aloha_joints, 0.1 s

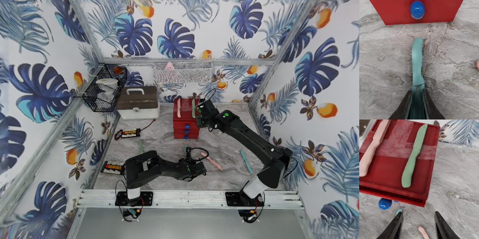R joints 41 94 97 -54 20 21, 359 -69 263, 66 13 -74, 21 -98 2, 44. L joints -72 105 51 -16 -46 -60, 223 12 24, 76 0 -65, -4 -100 -5, 18. Camera -127 56 862, 63 0 -77, 0 -100 0
[-1.257, 1.837, 0.893, -0.274, -0.808, -1.053, 0.19, 0.720, 1.636, 1.688, -0.947, 0.341, 0.368, 0.47]

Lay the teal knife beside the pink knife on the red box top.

[-1.265, 1.708, 0.948, -0.438, -0.812, -1.063, 0.00, 0.717, 1.504, 1.520, -0.904, 0.258, 0.284, 0.48]
